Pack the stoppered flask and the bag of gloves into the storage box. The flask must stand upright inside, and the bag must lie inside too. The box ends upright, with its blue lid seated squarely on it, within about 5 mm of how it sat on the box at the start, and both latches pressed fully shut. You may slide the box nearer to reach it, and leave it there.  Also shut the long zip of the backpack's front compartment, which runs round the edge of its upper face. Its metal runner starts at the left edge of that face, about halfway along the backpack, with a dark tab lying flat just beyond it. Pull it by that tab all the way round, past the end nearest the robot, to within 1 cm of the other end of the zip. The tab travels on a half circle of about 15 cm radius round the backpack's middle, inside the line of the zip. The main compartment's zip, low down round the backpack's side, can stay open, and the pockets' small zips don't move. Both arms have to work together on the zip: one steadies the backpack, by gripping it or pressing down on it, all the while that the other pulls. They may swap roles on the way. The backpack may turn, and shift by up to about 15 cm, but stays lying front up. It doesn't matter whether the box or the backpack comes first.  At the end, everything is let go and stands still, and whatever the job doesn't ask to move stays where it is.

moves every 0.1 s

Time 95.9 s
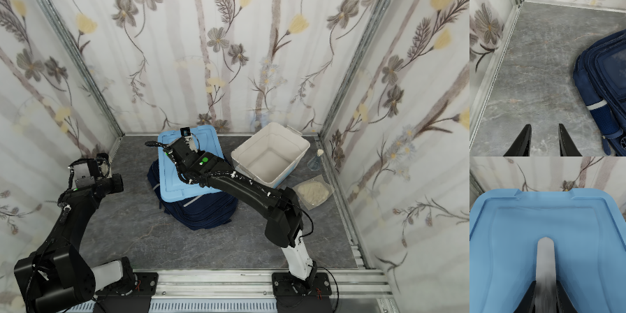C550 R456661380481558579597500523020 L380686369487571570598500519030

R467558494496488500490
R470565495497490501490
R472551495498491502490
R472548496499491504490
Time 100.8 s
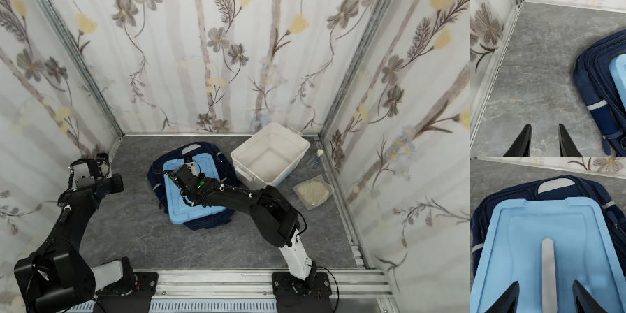C550 R454692376479565573597504523056 L380686369487571570598500519030

R545461494495518507510
R547464493494519506509
R544472492494518505505
R545473491493518504509
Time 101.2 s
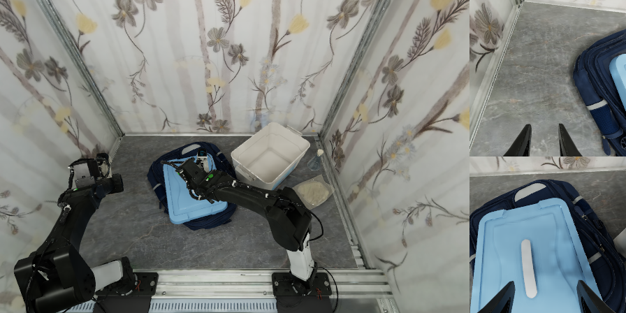C550 R466684375488568572599511506067 L380686369487571570598500519030

R546470491493519505509
R543468491494518505505
R545464491495519506509
R547465490494519506509
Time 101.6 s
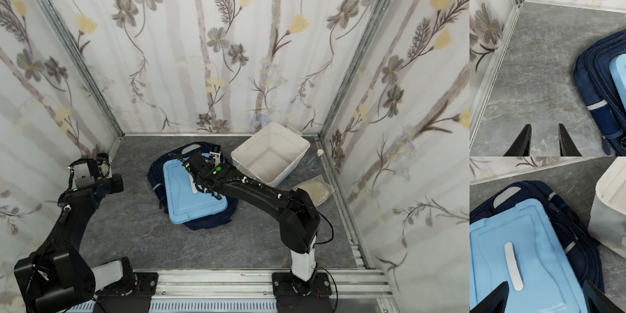C550 R477678373497573568598515487079 L380686369487571570598500519030

R546468490494518505505
R548471491494518504508
R549474489493517504508
R548477489493516505500
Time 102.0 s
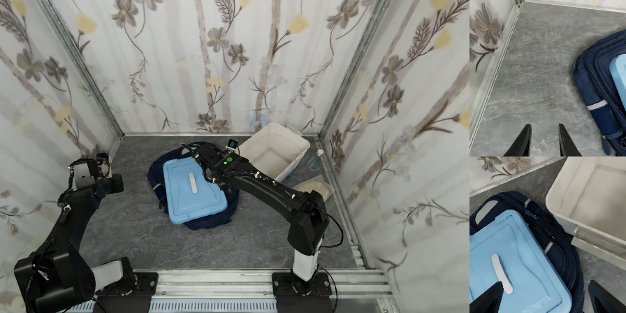C550 R490672373507577563593518468089 L380686369487571570598500519030

R550479488493516505505
R550480488493516506505
R548481488492515506500
R548484489492515506500
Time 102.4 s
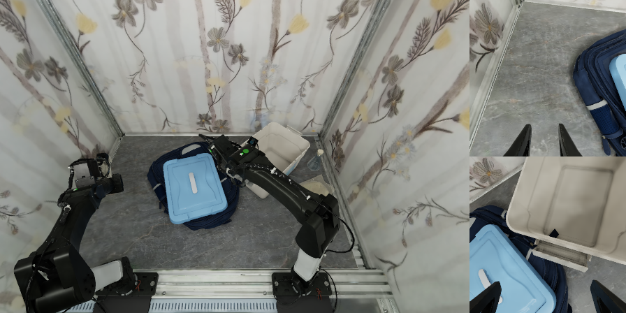C550 R503668372513581557586519453093 L380686369487571570598500519030

R548487489492514506500
R549490489492514506500
R535492488494510505500
R534495488494509505500
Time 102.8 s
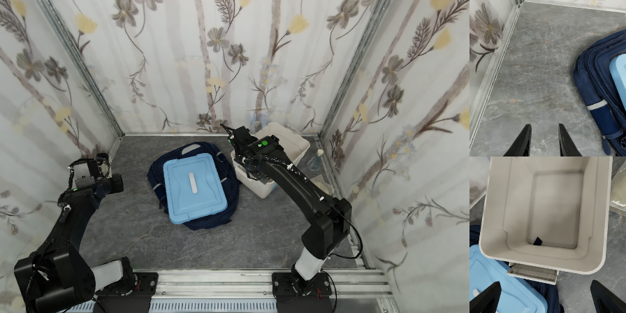C550 R519666372519585549575520437093 L380686369487571570598500519030

R537498489493510505500
R544500490492511505500
R537500490493510504500
R535501488493509504500
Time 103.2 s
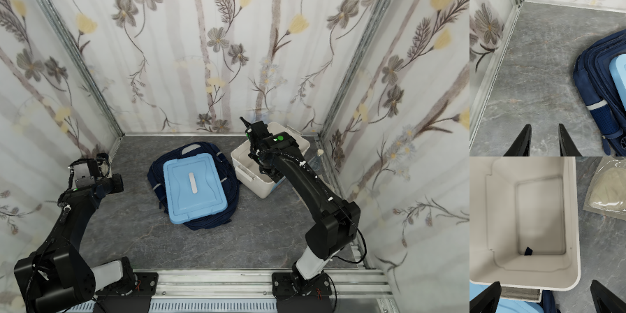C550 R531666373521588543565520427093 L380686369487571570598500519030

R536501488492509505500
R542502488492511505500
R535499488493509504500
R531499488493507504500
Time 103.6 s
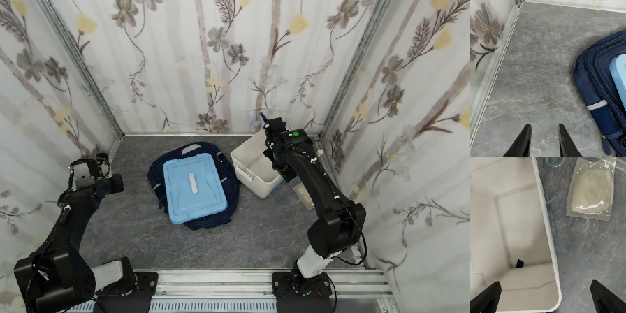C550 R544668373523591534553518417093 L380686369487571570598500519030

R533499488493508505500
R538498490493509506500
R531497491494507504500
R528497492494506504500
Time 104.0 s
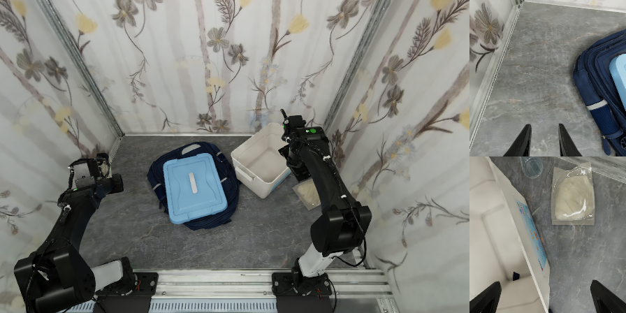C550 R556667372523593528540517410093 L380686369487571570598500519030

R529501493492506505500
R537503494491508505500
R531503494491507504500
R528504493491506505500
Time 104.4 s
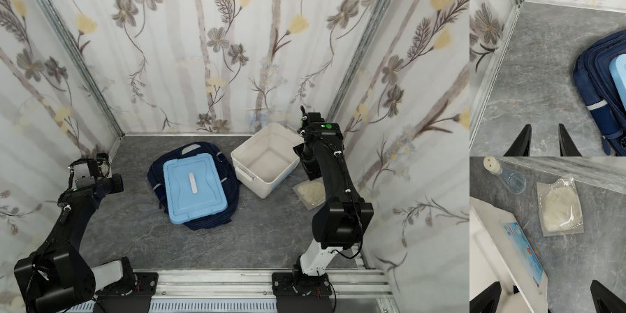C550 R569668373522595520528513405093 L380686369487571570598500519030

R528505493491506505500
R534507494491508506500
R529506493492506505500
R525512494493505505500
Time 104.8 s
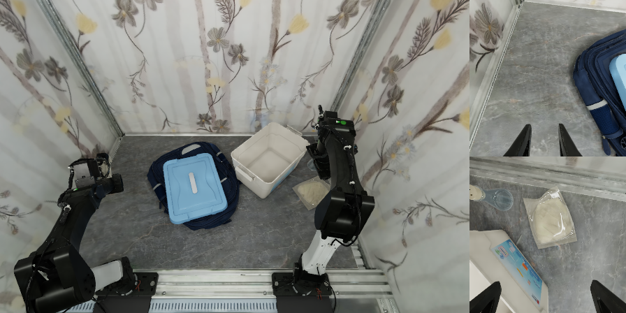C550 R581671373521597512516509402093 L380686369487571570598500519030

R523517495493505505500
R526523498493506506500
R520518499494504505500
R516523502496502504500
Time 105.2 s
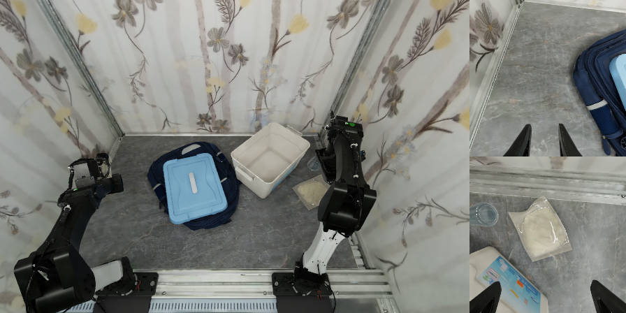C550 R590678373518598504506503400093 L380686369487571570598500519030

R512525505498501503500
R512533507498501503500
R512543507497501504500
R513547507497501503500
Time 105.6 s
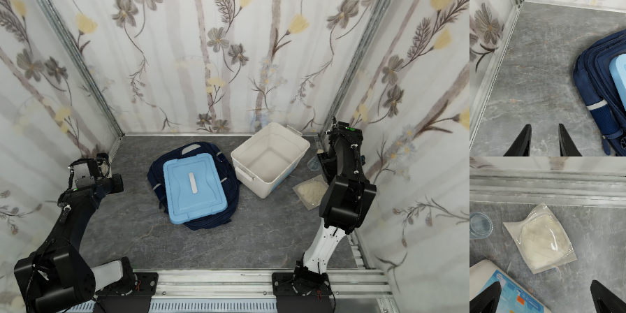C550 R593686375517599502503501400093 L380686369487571570598500519030

R511544508498501503500
R510541509
R509538508500500502500
R507534505
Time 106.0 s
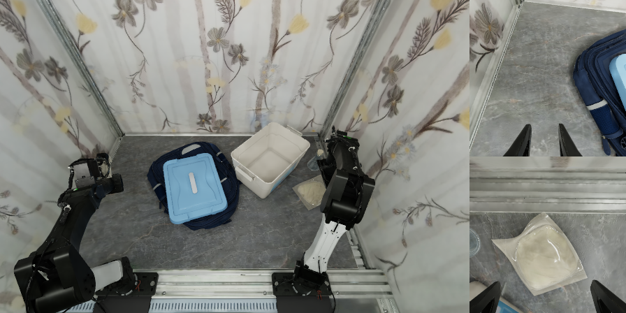C550 R598701377515599500500500400093 L380686369487571570598500519030

R505527504499499502500
R503522503
R502520501499498502500
R500519498498498502500
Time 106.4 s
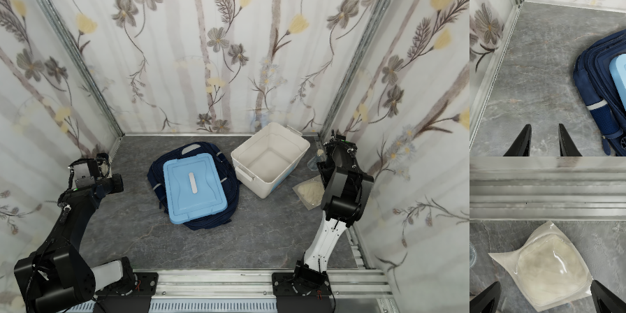C550 R600707379516599501499501400093 L380686369487571570598500519030

R499517496498498503500
R499515496498498503500
R499514496498498503500
R499514496497498503500
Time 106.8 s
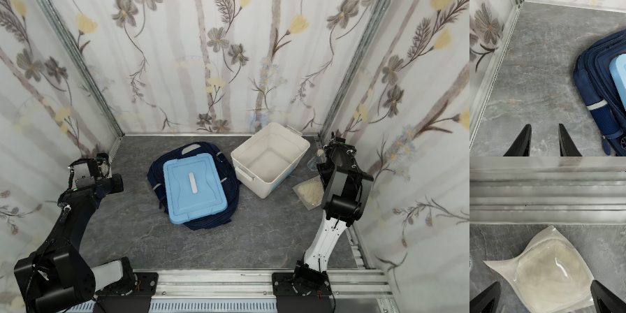C550 R601711380516599501499502400093 L380686369487571570598500519030

R498514495497498503500
R497512494497497503500
R497509493497497503500
R497506494497498502500
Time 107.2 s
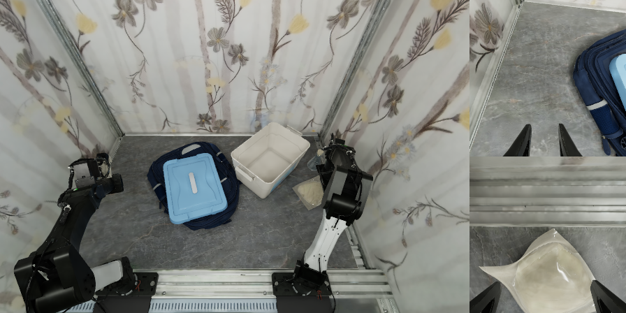C550 R601713380516599501499502400093 L380686369487571570598500519030

R497505494497498502500
R496505493497498503500
R496505493497498503500
R496505493497498503500
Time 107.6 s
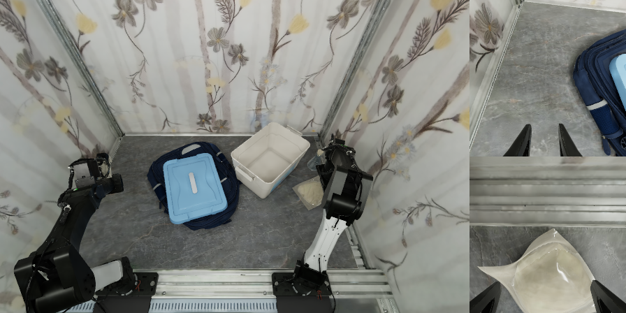C550 R601713380515599501500501400093 L380686369487571570598500519030

R497504494497499502500
R498503495497499501500
R498501496
R499500498
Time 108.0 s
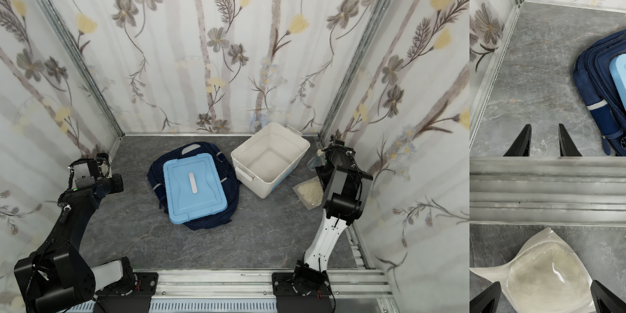C550 R600714379514599499501499400093 L380686369487571570598500519030

hold
hold
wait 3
R502504503
R505509504
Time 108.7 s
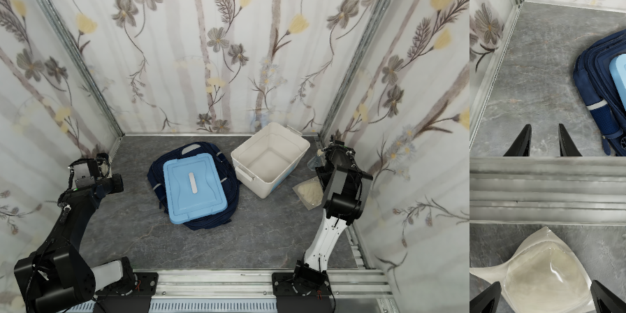C550 R600715378513599498501498400093 L380686369487571570598500519030

R505508504
R504509505
R504507505
R504509504503501499500
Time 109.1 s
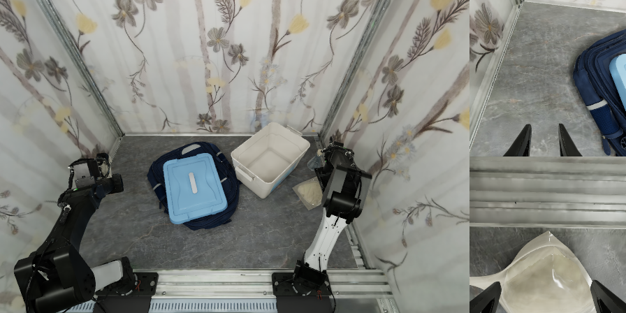C550 R600717379513599498501497400093 L380686369487571570598500519030

R503511502
R503512502
R503511503
R503509503
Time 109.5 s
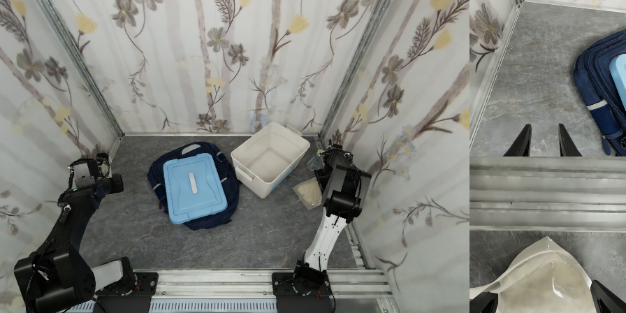C550 R600720378513599497501497400093 L380686369487571570598500519030

R502506503
R502504503
R502502503
R502502502
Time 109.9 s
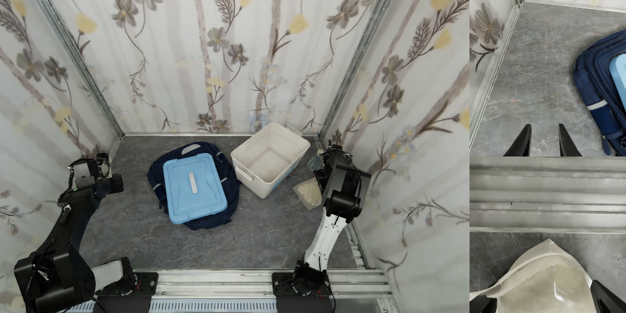C550 R601721379513599498501498400093 L380686369487571570598500519030

R502502501
R501502501
hold
hold
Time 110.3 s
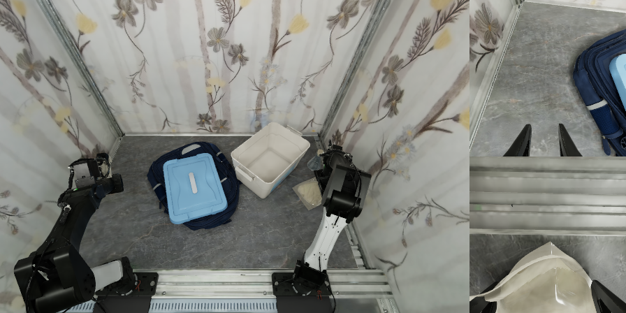C550 R601722379514599499501499400093 L380686369487571570598500519030

hold
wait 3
R500501499
R500502499
R500503500
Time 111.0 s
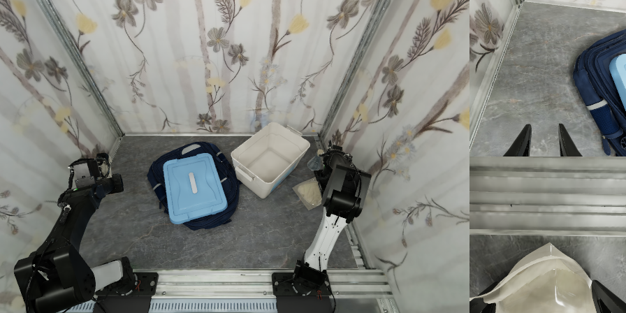C550 R601722379514599499501499400093 L380686369487571570598500519030

R500504500
R500505501
R500506500
R500507501
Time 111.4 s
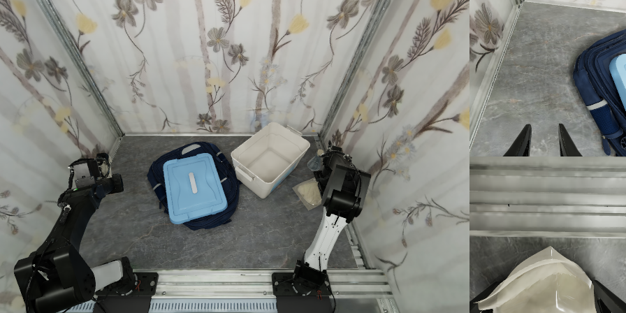C550 R601723379514599499501499400093 L380686369487571570598500519030

R500507500
R500505500501500500494
R500505500501500500494
R500505501501500500488
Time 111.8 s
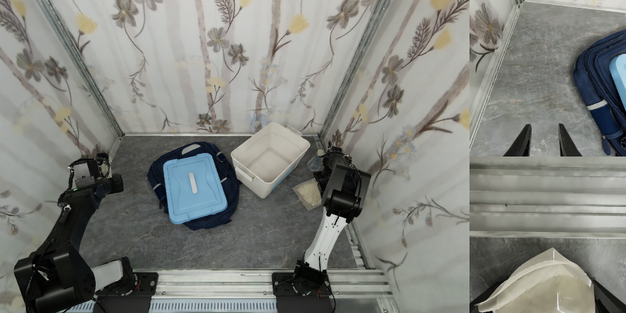C550 R601724378514599499501498400090 L380686369487571570598500519030

R500505501501500500488
R500505501501500500488
R500505501501500500494
R500505501501500500494
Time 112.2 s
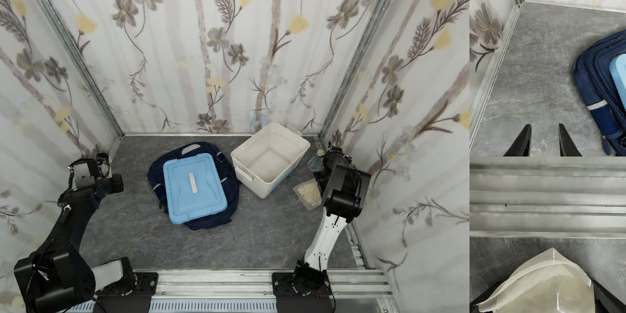C550 R601724378514599498501498400090 L380686369487571570598500519030

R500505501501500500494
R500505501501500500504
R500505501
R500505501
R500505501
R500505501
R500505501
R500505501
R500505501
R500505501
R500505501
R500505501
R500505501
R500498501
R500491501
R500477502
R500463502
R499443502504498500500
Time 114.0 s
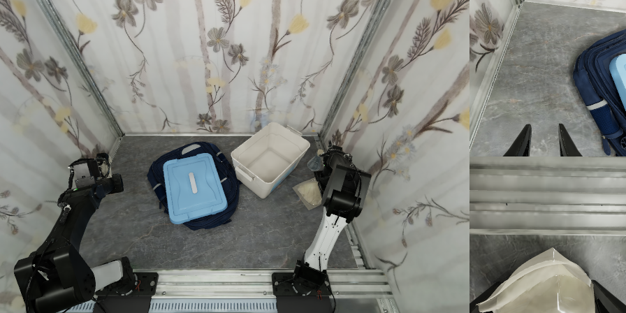C550 R601721379513599498501498400090 L380686369487571570598500519030

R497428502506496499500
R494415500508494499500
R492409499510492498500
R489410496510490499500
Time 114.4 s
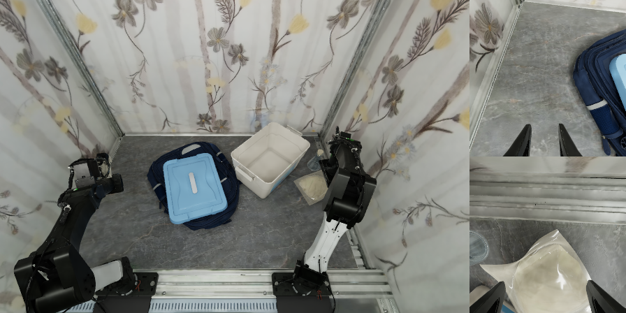C550 R601700381514599507504506400084 L380686369487571570598500519030

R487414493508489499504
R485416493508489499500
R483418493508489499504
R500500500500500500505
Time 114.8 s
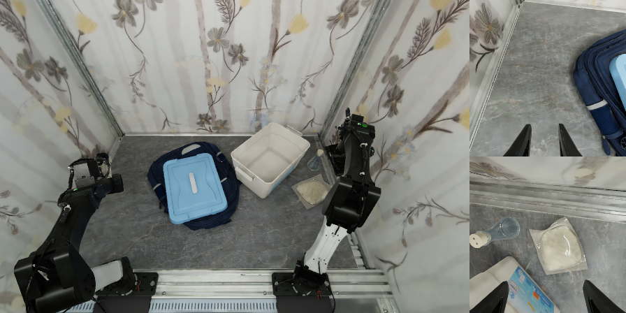C550 R599677382515597517511516402076 L380686369487571570598500519030

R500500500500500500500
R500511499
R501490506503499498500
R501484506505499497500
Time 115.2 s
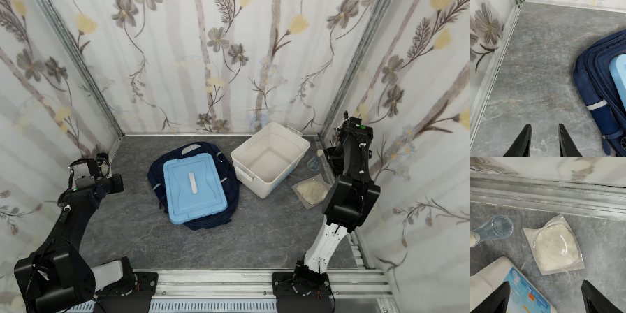C550 R599682381513598513511511401074 L380686369487571570598500519030

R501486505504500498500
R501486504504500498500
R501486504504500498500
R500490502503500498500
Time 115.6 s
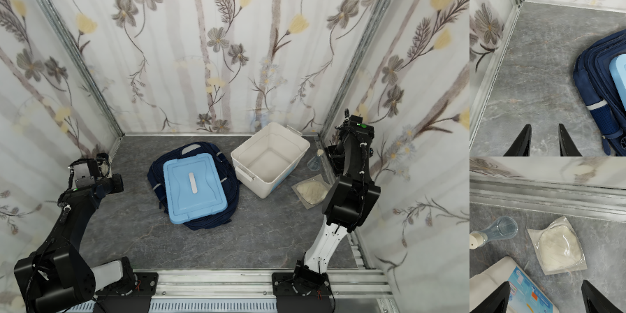C550 R599681382514598515511513401074 L380686369487571570598500519030

R500493500
R500494500
R500494500
R500503499500501499514
R501511498498502499500
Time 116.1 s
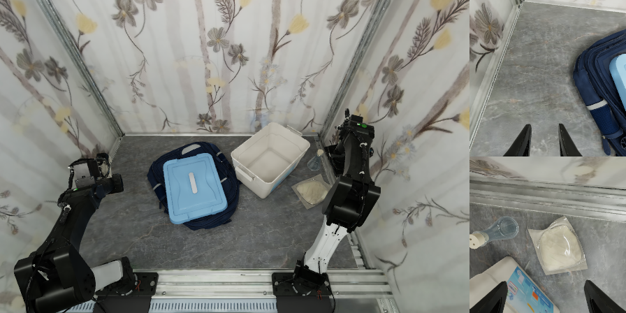C550 R599680382514598515510514401084 L380686369487571570598500519030

R501527497495505500505
R500542496492506500500
R500537497493505500500
R500541499492506500507
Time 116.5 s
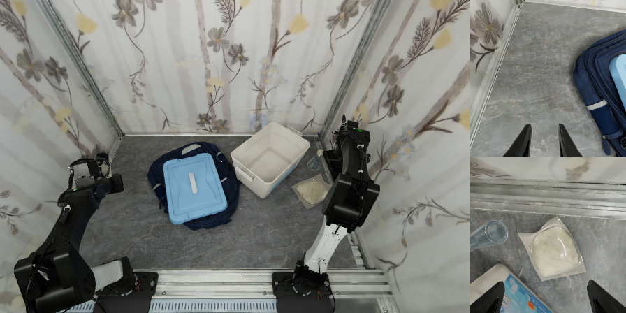C550 R599687380515598510506510401086 L380686369487571570598500519030

R501545501492506500507
R500547499491506501500
R500549499491504501500
R501543500493503501500
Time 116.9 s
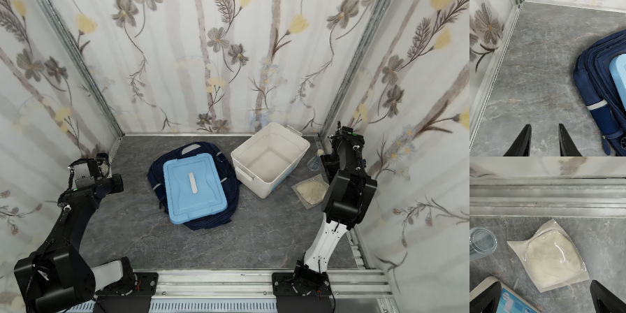C550 R600696380515599505500505400092 L380686369487571570598500519030

R501539500494502500500
R500534499495501500500
R500532499495501500500
R500530499495500501500
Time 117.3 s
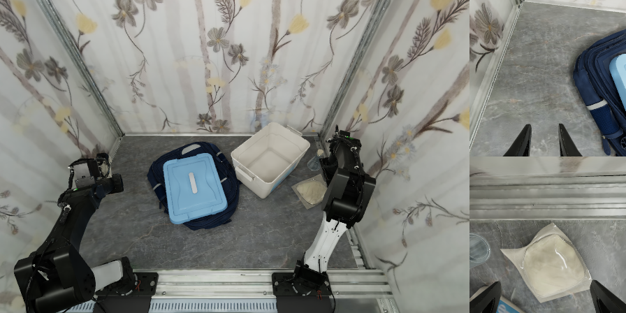C550 R601702381515599504498504400092 L380686369487571570598500519030

R499529499495500501500
R499529497495500501500
R498529496495500501500
R499528496495500501500
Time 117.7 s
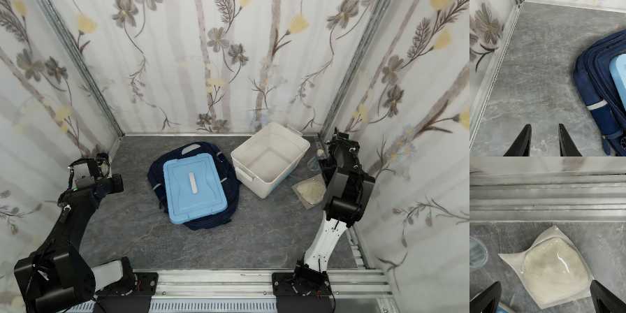C550 R601705381515599504498504400092 L380686369487571570598500519030

R499528497495500501500
R499526496495500501500
R498524495495500501500
R498521495495500501500
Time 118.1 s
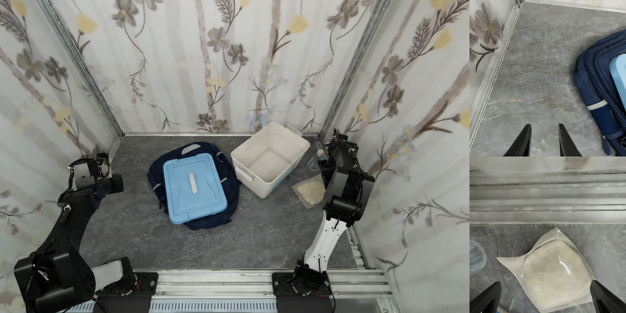C550 R601707382515599504498505400092 L380686369487571570598500519030

R498519495495500501500
R498519494494500501500
R498519494494500501500
R498517494495500501500
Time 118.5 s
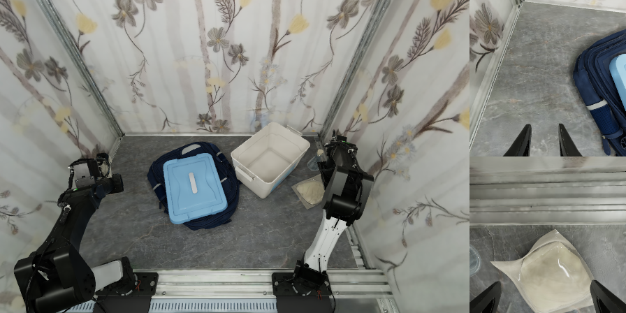C550 R601710381515599502497502400092 L380686369487571570598500519030

R498511496496499501500
R499503499
hold
R500498501
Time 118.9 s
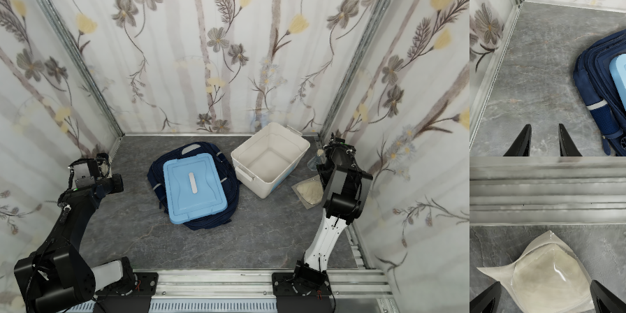C550 R601712380514599499498500400092 L380686369487571570598500519030

R500498501
R500498501
R500498501
R500498501
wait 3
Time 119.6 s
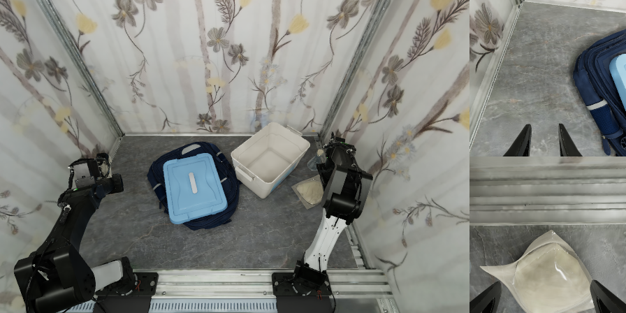C550 R601712380514599500498500400092 L380686369487571570598500519030

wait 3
R499508499
R498514499
R498519498499500501500
R498521498
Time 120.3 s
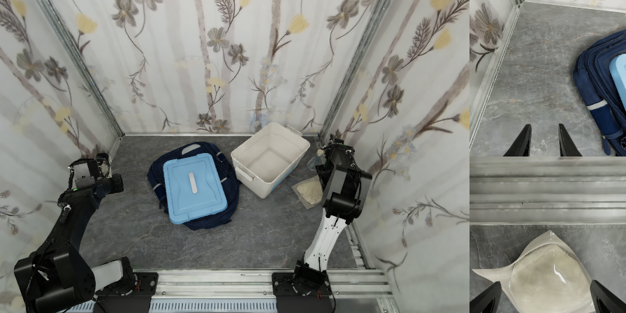C550 R600714380514599499498499400092 L380686369487571570598500519030

R499519500
R499516500
R500514500
R499514500
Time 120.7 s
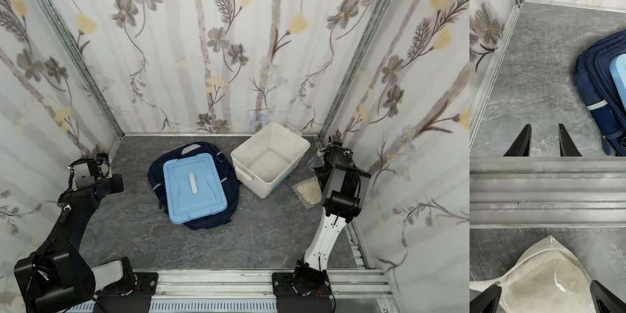C550 R600718380514599498498498400092 L380686369487571570598500519030

R499515499
R499514499
R499511499
R499507500
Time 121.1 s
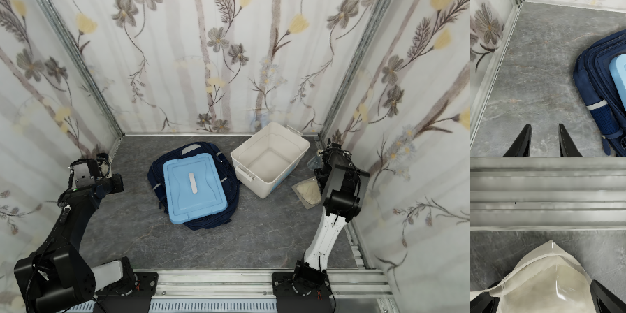C550 R600720380514599498498498400092 L380686369487571570598500519030

R499506499
R499505498
R499504498
R499502499
